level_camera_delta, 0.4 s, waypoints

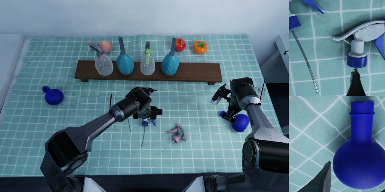R 390 746 275, 35 93 -7, 63 -18 76, 99. L -6 749 257, 7 99 8, 99 -6 -9, 46. Camera 857, -2 90 43, 100 2 0

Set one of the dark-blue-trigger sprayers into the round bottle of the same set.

R512501494496496500501 L496511488495500503499
